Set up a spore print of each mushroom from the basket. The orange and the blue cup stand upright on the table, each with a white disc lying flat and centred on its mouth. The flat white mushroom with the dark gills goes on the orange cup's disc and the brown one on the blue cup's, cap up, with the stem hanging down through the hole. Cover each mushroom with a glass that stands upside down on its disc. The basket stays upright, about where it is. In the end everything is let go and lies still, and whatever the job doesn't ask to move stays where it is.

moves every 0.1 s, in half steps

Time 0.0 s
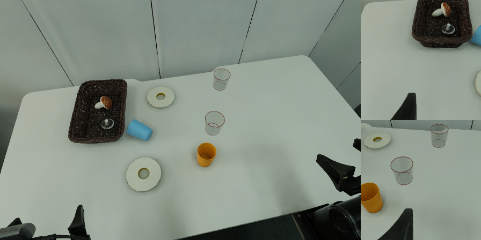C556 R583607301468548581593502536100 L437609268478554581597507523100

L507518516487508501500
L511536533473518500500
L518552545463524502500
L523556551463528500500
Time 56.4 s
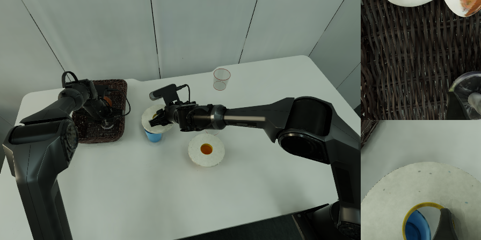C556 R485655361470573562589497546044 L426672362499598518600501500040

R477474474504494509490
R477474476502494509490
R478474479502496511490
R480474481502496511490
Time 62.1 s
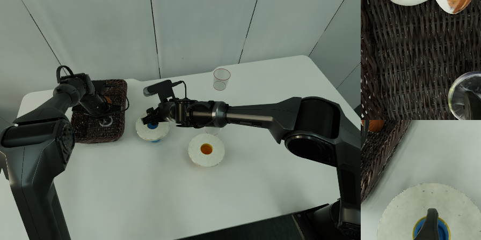C556 R479646357463573557587507548063 L427664361501598518600499500013

R507446497474510513500 L519426490510498484490
R507456497470512516500 L526430486511498480490
R505460495465514517513 L533438481514498475490
R504460493465514519513 L539440480517498471490
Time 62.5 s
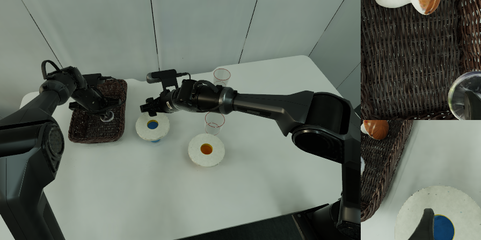C556 R480640357461579548590521539072 L432654358512596524599488502013

R502460490462514520507 L543442483519498470490
R500458490460512523500 L543442490522496468490
R498458489460512523500 L543440492524496469490
R498458489459512525500 L543442492524496469490
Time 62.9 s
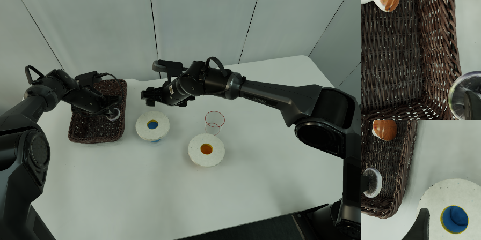C556 R480635357454582534589539525075 L440646355528590533595470503013

R499458487459512525500 L541442491523496471490
R497458487459512525500 L541442491523494471490
R497458487459512525500 L539444491523494471490
R495460486459512525500 L539444491523494471490
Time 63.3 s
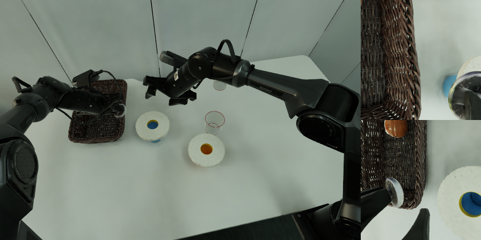C556 R480630356446582520584554506075 L447639353541580543588453502012

R495464486457512525500 L537444492523496471490
R495466486457510525500 L537444492523496471490
R495470485457510525500 L537442490523496471490
R495476485457512525500 L540442489523496471490
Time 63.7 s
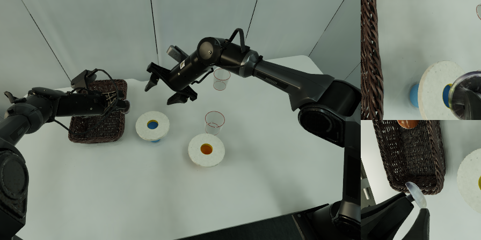C556 R480625355436577507576564486075 L453632351551567553580439499012

R495480486457512525500 L535446492520496474490
R495482486457512525500 L533450491520496476490
R495486485455512524500 L531454491517498479490
R496490483454512522500 L531458491517500481490
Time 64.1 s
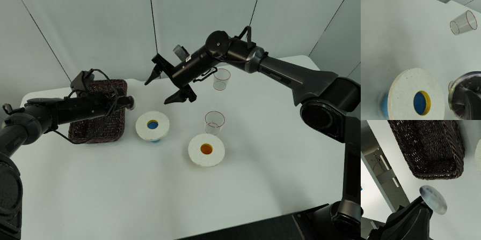C556 R479621355426568498564569466075 L457626350556556561572430497012

R496492483452512522500 L527462492514502483490
R498492483454510522500 L525464491514502485490
R497494485465506517500 L520472492511502488490
R497496485467508517500 L516474493508502492490
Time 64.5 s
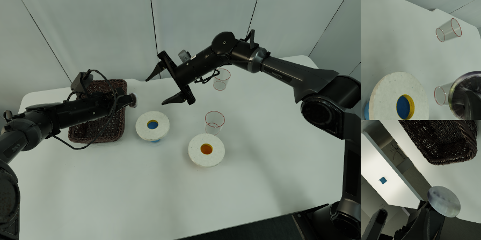C556 R479620354419558491554566448075 L460623349559549564567426495012

R498496483462508520500 L515476495508502492490
R498494483458510523500 L518476494508504492490
R497488487457512527500 L520476494508504492490
R497488487457510527500 L520476494508504494490
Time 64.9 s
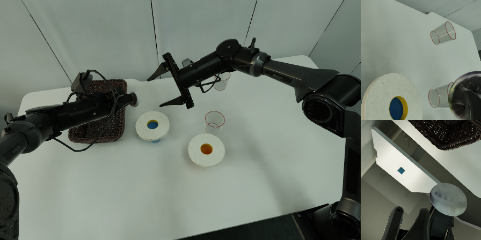C556 R479620353412546487542559431075 L461622349560546566564424495012

R497488485457510527500 L518476494510504494490
R497490487457512527500 L518476494510504494490
R498492489457512527500 L518476494510504492490
R498492491471508520500 L516478493508504494490
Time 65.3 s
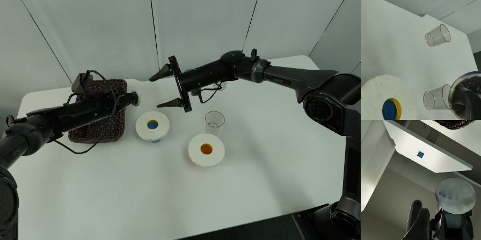C556 R478619352406532486529546416075 L462620348561543567563422493012

R499492494485502513500 L514480495505504495490
R500494492494498507500 L511482496505506497490
R500496492497498505500 L511484496505506497490
R500496492497498503500 L511484496505504497490
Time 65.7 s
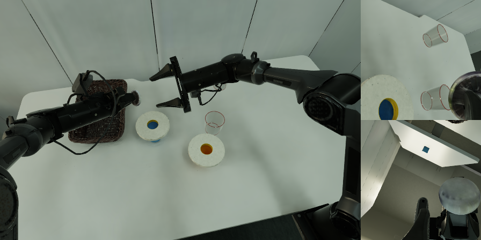C556 R478619352405529486526544414075 L462620348561542567562422493012

R500496492495498503500 L509486496504504499490
R499496494 L507488497
R499498494 L506490499502504499504
L504494501502502499490
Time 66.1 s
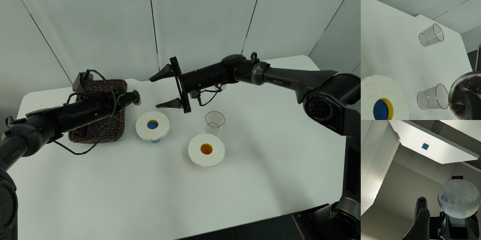C556 R478618351405528485526543413075 L463619348563541567561421491012

L502496500
hold
hold
hold
R479498493505498495500
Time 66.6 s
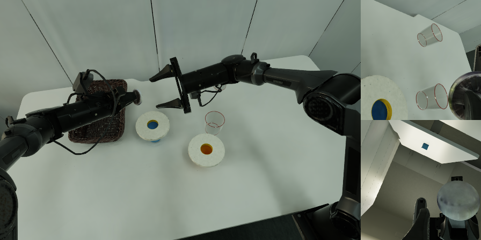C556 R478619351405528485526542413075 L464618348563540567561421490012

R462500489509496490500
R463500491509498490500
R461502493509500490500 L500500500500500500504
R464506498508500492500
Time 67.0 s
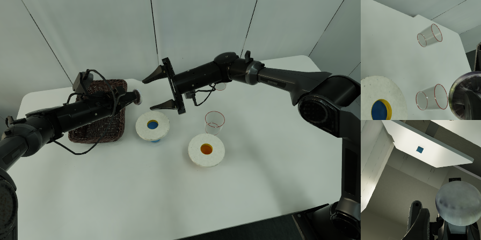C556 R473618349407532483530543415075 L464618348563540567561421490012

R472504504508502494500 L498500500500500502490
R473506502505502497500
R474504504505504497500 L500500502500500500504
R476504505
